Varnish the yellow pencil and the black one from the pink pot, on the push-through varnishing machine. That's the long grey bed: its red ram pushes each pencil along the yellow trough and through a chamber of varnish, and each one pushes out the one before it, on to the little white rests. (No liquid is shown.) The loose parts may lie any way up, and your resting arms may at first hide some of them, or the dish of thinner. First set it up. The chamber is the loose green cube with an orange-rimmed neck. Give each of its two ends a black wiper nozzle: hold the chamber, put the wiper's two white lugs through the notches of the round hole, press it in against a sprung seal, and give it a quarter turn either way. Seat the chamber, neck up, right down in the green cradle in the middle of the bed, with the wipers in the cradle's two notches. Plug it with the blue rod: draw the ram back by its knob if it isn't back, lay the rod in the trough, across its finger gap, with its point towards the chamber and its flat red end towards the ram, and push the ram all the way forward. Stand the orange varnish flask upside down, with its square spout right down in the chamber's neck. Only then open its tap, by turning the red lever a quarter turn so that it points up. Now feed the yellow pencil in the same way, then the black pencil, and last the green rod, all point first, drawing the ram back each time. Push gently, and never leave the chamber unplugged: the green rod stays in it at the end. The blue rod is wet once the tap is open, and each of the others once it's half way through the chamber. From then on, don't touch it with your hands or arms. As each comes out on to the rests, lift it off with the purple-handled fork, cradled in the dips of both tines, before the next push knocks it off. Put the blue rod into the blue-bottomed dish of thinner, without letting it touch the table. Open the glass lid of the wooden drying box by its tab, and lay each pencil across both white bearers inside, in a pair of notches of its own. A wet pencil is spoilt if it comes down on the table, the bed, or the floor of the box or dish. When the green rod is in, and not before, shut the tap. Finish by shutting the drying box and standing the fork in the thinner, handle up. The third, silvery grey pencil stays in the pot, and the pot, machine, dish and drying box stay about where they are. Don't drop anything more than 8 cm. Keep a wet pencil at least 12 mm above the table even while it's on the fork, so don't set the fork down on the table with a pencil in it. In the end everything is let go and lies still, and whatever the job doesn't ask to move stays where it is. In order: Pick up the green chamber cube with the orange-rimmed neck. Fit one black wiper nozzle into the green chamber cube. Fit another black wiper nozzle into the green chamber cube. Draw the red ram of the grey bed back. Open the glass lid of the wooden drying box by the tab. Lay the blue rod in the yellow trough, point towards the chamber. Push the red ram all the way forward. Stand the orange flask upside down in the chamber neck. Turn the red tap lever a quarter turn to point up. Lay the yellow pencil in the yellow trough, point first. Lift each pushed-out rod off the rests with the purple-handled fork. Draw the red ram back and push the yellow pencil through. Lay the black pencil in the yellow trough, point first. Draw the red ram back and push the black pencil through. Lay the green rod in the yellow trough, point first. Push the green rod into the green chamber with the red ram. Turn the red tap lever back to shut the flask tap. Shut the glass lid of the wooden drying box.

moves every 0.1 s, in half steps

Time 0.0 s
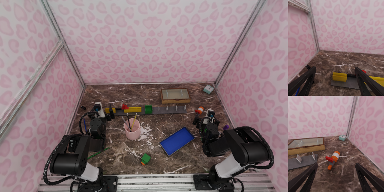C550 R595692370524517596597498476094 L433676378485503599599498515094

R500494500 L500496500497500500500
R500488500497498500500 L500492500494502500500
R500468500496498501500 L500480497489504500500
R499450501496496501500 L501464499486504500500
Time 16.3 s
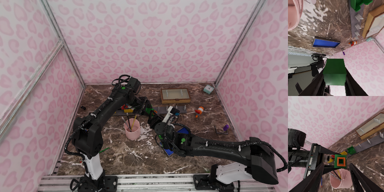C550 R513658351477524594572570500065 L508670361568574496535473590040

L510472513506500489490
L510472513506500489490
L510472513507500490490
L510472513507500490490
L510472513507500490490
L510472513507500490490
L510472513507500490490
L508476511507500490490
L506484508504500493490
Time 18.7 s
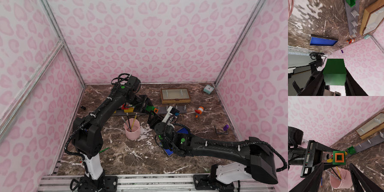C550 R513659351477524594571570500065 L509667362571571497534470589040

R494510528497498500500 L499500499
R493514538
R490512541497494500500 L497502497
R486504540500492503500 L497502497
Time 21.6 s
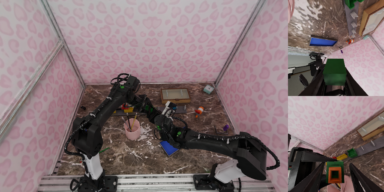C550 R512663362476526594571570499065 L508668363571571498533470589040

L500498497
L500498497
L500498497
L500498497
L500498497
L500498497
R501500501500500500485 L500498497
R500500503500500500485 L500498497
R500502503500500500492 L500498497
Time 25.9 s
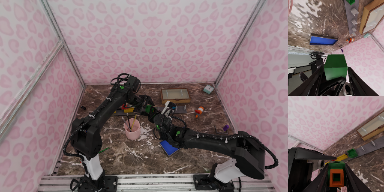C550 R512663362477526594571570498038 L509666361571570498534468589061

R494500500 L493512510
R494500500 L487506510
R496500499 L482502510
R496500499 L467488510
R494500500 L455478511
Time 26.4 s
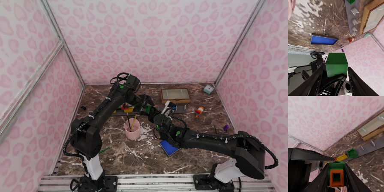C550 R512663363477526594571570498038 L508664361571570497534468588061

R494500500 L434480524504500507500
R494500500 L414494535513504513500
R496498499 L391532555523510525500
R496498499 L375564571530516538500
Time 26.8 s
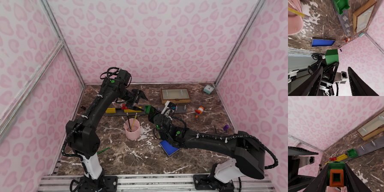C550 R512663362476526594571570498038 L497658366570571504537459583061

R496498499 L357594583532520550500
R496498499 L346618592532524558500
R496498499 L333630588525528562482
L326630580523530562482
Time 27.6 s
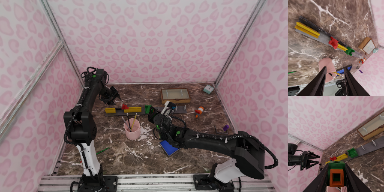C550 R511663362476526593571570499038 L452679388535592518573461556043

L303614513491544559500
L302614497487546558500
L303610484480546554500
L303606473476546552500
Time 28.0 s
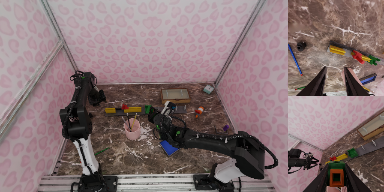C550 R511663362476526593571570499038 L426689389516598514589480540043

L325598466472540542500
L343592462470532535500
L384576466473524524500
L417564467475516517500
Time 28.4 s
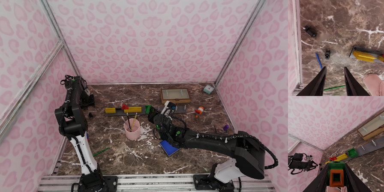C550 R511663362476526593571570499038 L406697387503600508596495529043

L446554475479510513500
L460548477480504508500
L467546479482502507500
L470546479480500506500
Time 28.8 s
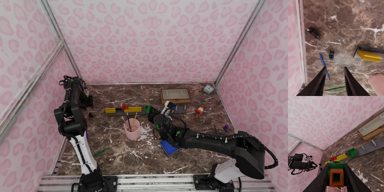C550 R511663362476526593571570499038 L404697386501600507597497525043

L472548480480500506500
L472548480480498506500
L473548479480498506500
L473548476482498504500
L472548477482498504500
L475548477482498504500
L475548477482498504500
L475548477482498504500
L475548477482498504500
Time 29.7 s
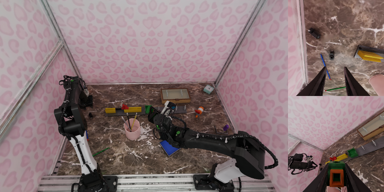C550 R511663362476526593571570499038 L404697386500600507597498524043

L475548477482498504500
L476546479483496503500
L482532482486498503500
L490516487490498501500
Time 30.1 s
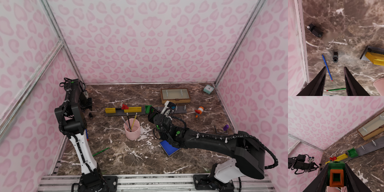C550 R511663362476526593571570499038 L401703385499600501597501526043

L497504492
L500504494
L499502496
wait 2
L499510499
L499516499
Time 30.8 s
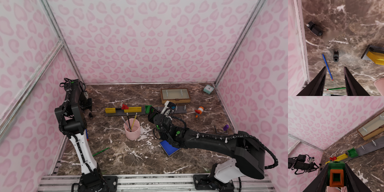C550 R511663362476526593571570499038 L401703384498600499597502526043

L500532500
L500546500
L501556499
L501558501
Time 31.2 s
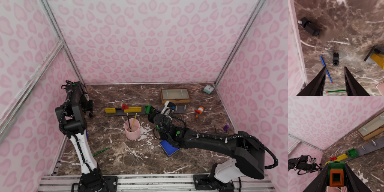C550 R511663362476526593571570499038 L401709383499600498597502525043

L499548504
L499540507
L499528507
L500522506
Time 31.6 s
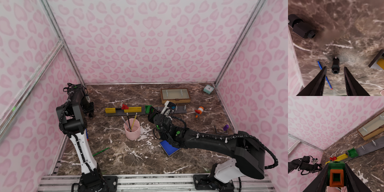C550 R511663362476526593571570499038 L401714383499600498597502526043

L500516503
L501514501
L501514499
L501514499
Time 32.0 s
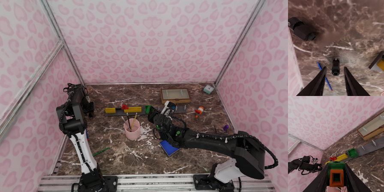C550 R511663362476526593571570499038 L401714384498600499597502526043

L503512497
L503512497
L503512497
L503512497
L503512497
L503512497
L501512496
L501510496
L501506499
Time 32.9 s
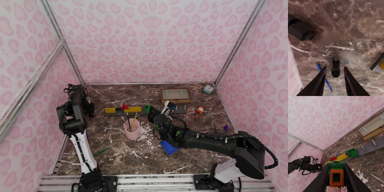C550 R511663362476526593571570499038 L401715384498600499597502526043

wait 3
L500504500
L500504500
L500506500
L501506499
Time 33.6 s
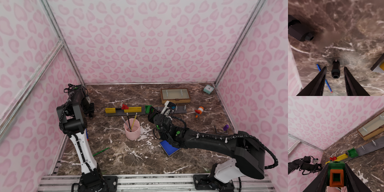C550 R511663362476526593571570499038 L401716384498600499597502526043

L501506499
L501504499
hold
hold
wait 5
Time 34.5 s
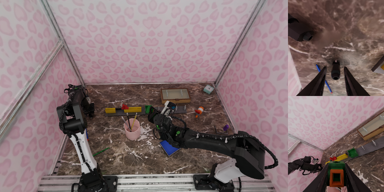C550 R511663362476526593571570499038 L401716384498600499597502526043

R499488513504506504490 L500500500500498500463
R497474525507514507490 L500500500500498500463
R480464551511528525490 L500500500500500500483
R472464571513540544490 L500500500500500500490
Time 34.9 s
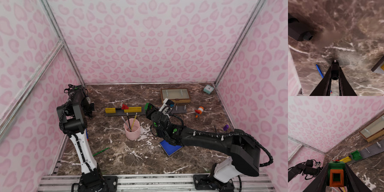C550 R508659367480521596566575498038 L401716384498600499597502526017

R448488575507534566490 L500500500500500500490
R432512568501526581490 L500500500500500500490
R415524545496506589490 L500492500
R402528527490490592490 L500482500
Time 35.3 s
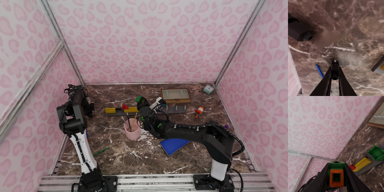C550 R496662377484515598536593492038 L401716384498600499597502526017

R411520510489480579490 L503456503503496497490
R415512503489474568490 L507432504507494496490
R438506497491478548490 L527390513524482484490
R455506494493484533490 L544358518540470475490
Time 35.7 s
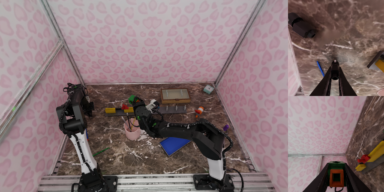C550 R485664379473512595506599489038 L402712384501600500595499530017

R470508493494488517490 L565318517557458463490
R479508493496492510490 L576300514565452455490
R483510494497494506490 L582300506568450446490
R486512494497494503490 L583308504571452441490
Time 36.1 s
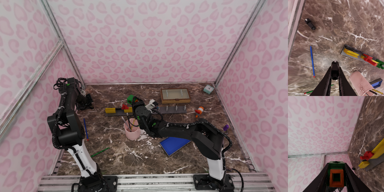C550 R484663379470511595501599488038 L412685383516594529583472547017

R487512496 L586314496571454435490
R489512494 L589310490574458429490
R489512494 L593314483575464425490
R490512496 L595316479576470424490
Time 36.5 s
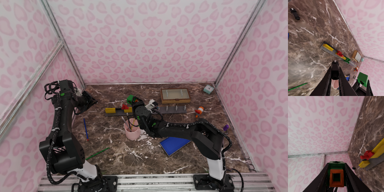C550 R483663379469511594500599488038 L425664377531573560556435551017

R490512496 L598344473571480424490
R490512496 L599366475568490427490
R490512496 L602402477562500435490
R490512496 L605424480558510442490
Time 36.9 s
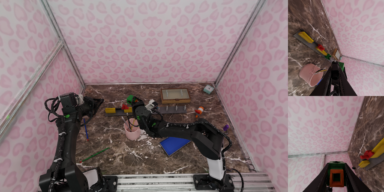C550 R483664379469512594500599488038 L439655371544544578523410538017

R493510496 L607442483555516451490
R493508496 L606450482554520458490
R496504496 L610468472548524466490
R496502496 L610480463544526470490
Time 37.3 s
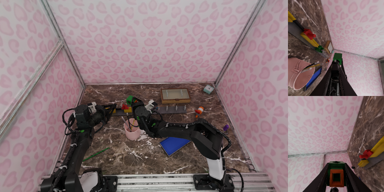C550 R483665379468512594500599487038 L457663366558526577505404528017

R497502497 L592480470538524479490
R497502497 L574476483533518484490
R497502497 L548458509530510490490
R497502497 L537458520525506494490
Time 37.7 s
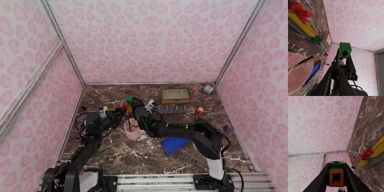C550 R483665379468512594500599487038 L468668362568518571500403525017

R497502497 L523454525525502497490
R497502497 L517452528524500499490
L513446524524500499490
L510440521527500499490
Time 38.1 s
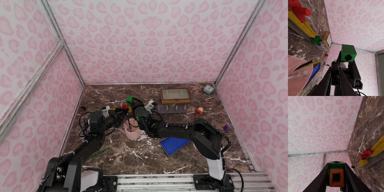C550 R482665378468512594501599487038 L471671366568518571499403526017

L507438516527500499490
L506440511524502499490
L506440508524502499490
L507442507523502500490
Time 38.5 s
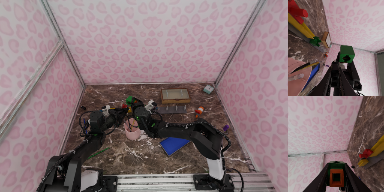C550 R482665378467512594501599487038 L471670366567517572499403524017

L507444507523502500490
L507444507523502500490
L506444506523502500490
L506444506523502500490
L506444506521504499490
L506444506521504499490
L506444506523504500490
L506444506523502500490
L506444506523502500490
L506446506521502499490
L506446506521504499490
L506444506523504500490
L506444506523504500490
L506444506523502500490
L506446506523502500490
L506446506523502500490
L506446506523504500490
L506446506523504500490
L506446506523504500490
L506446506523502500490
L506446506523502500490
L506446506523502500490
L506444506523504500490
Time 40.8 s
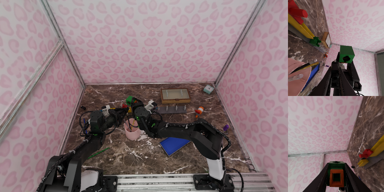C550 R482665378467512594501599487038 L471670367567517572499403524017

L508446508521502499490
L508450511518502499490
L510458513516500499490
L510464518513498499490
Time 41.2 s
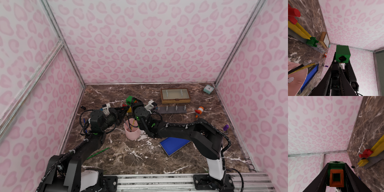C550 R482665378467512594501599487038 L472667368567515573499402521017

L511468520513498499490
L508468520513498499490
L506466517513498499490
L504462513513500499490
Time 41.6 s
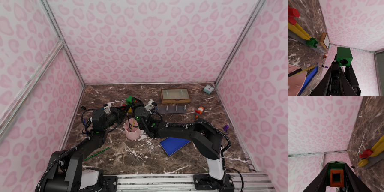C550 R482665379468512594501599487038 L473668369567515573498402522017

L504462510513500499490
L504462510513500499490
L503464508513500499490
L503464508513500499490
L503464508513500499490
L503464508513500499490
L503464508513500499490
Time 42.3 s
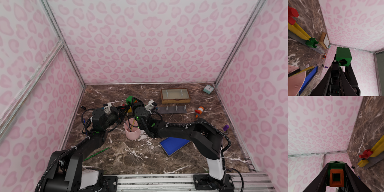C550 R482665379468512594501599487038 L473668370567515573498402522017

L503464508513500499490
L503468506513500499490
L501472504511500500490
R496502496 L501482501508500500490
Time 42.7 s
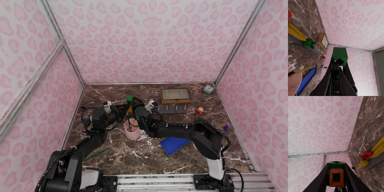C550 R483664379469512594500599488038 L474665371567513573498402519017

R496502496 L501486501506500500490
R496502496 L501486501506500500490
R496502496 L501486501506500500490
R496502496 L500486500506500500490
R496502496 L500486500506500500490
R497502497 L500486500506500500490
R497502497 L500486500506500500490
R497502497 L500486500506500500490
R497502497 L500486500506500500490
R497502497 L500488500506500500490
R496502496 L500488500
R497502497 L500490500
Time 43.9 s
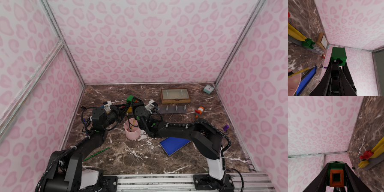C550 R483664379469512594500599488038 L474665371567512573498402518017

R497502497 L500492500
R497502497 L500492500
R497502497 L500492500
R497502497 L500492500
R497502497 L500494500
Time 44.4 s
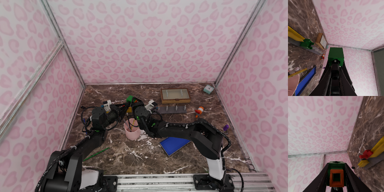C550 R483665379468512594500599487038 L474663371567511574498401516017

hold
L500504497
L500504497
L499504496
R503500500 L499504496
R504498501500502500490 L499502496500502500490
R504498501 L500500497500504500490
R506498503 L500500500503504500490
R506498503 L503498503
R506498503 L503498503
R506498503 L504498504
R506498503 L501498504
R506498503 L501498504
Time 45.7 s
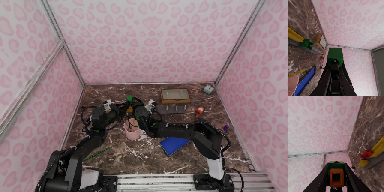C550 R483665379468512594500599487038 L474663371567510574498401516017

R504498501 L503498503
R504498501 L503498503
R504498501 L503498503
R504498501 L503498503
R504498501 L501498504
R504498501
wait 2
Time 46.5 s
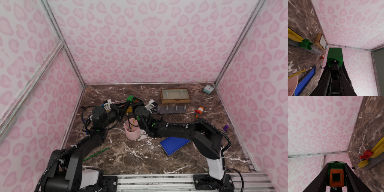C550 R483665379469512594500599487038 L474663372567510574498401516017

hold
R499498499 L499500501
R496496496 L494502503500498500490
R492492492501498501490 L489504508499494501490
R487488487501494504490 L480508511499488501490
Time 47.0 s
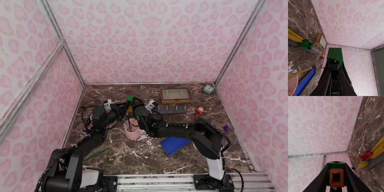C550 R483665379469512594500599487038 L474663372567510573498401515017

R483486483501492504490 L475510517496484501490
R480482480503492506490 L469512520496482501490
R480482480503492506490 L467514521494480503490
R483484483503492506490 L472514517494482503490
R486484486503494506490 L472512517494482503490
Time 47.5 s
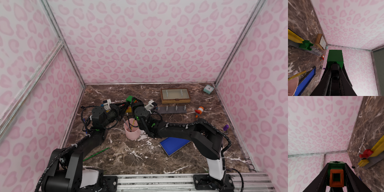C550 R482664378468512594500599487038 L473663373566510574498401515017

R486484486503494506490 L472514517494482503490
R486484486503494506490 L472514517493482501490
R486484486503494506490 L472514517494482503490
R486484486503494506490 L472514517494482503490
R487484487501494504490 L472514517493482501490
R487484487501494504490 L472514517493482501490
R487486487501494504490 L472514517493482501490
R487484487501494504490 L472514517493482501490
R487484487501494504490 L472514517493482501490
R486486486501492504490 L476512516494480503490
R483486483501492504490 L480512514494478503490
R475486477501488504490 L487510513494472503490
R467484470501484504490 L494508511494464506490
R458486463500480506490 L497506508494462506490
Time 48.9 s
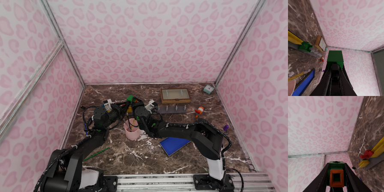C550 R483663379470511595499599488038 L475662373561510578498401514017

R445490456500472506490 L499510504494464506490
R435496449499468504490 L494516503493470504490
R427500443499464504490 L493520501492476503490
R424500441497462503490 L492522500492484503490
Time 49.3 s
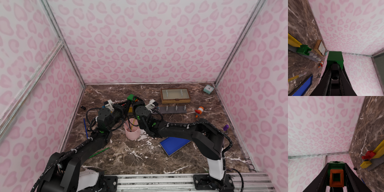C550 R484662379471510595498599489038 L476661373552510585498401513017

R422502439497462503490 L490522499492488503490
R422502439497462503490 L490522499492490500490
R422502439497462503490 L490522499492490500490
R422502439497462503490 L490522499493492501490
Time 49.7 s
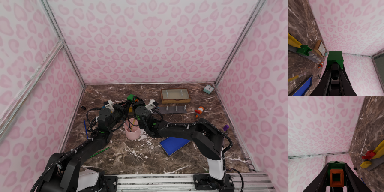C550 R484662379471510595498599489038 L476661373551510585498401513017

R422502439497462503490 L490522499493492501490
R422502439497462503490 L490522499492492500490
R422502439497462503490 L490522499492492500490
R422502439497462503490 L490522499492492500490
R422502439497462503490 L490522499492492500490
R422502439497462503490 L490522499493492501490
R422502439497462503490 L490522499493492501490
R431500448500466503490 L493518499493492501490
R439498453500470503490 L497516500493494501490
R445494459500474503490 L500512500500498514490
R451492462500476503490 L503508503507500524490
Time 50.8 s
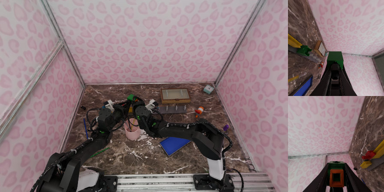C550 R484662379471510595498599489038 L476661373551510585500401512017

R453492465500478503490 L504508501518504544490
R456492467500480503490 L506506500528506559490
R466494475500484503490 L507506499538510572490
R475496483500488503490 L508508497544512581490
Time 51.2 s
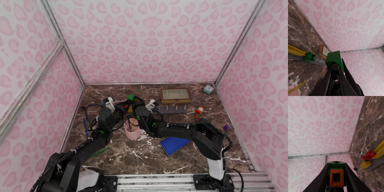C550 R484662379471510595498599489038 L476660374551511585522402500017

R479498487499490501490 L510508496549512586490
R482498490500492500490 L508508494551512591490
R482498490500490500490 L508508494551514591490
R482500490500490500490 L507508496552514592490
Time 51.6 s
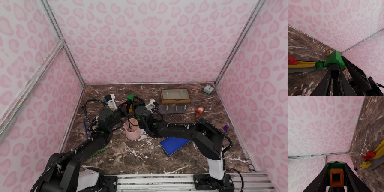C550 R484662379471510595498599489038 L476660373550511586562426473017

R480500489500490500490 L508508494554514591490
R480500489500490500490 L508508494554516591490
R480500489500490500490 L507510496549514583490
R480500489500490500490 L506510497542512576490
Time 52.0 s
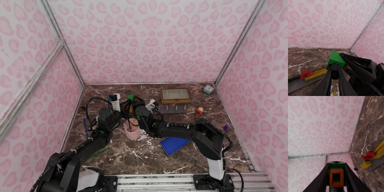C550 R484662379471510595497599489038 L477660373550510586583466456017

R482500490500490500490 L506510497532510558490
R482500490500490500490 L503510497523508542490
R482502490500490500490 L503510497513506527490
R482502490500490500490 L503510497506504517490
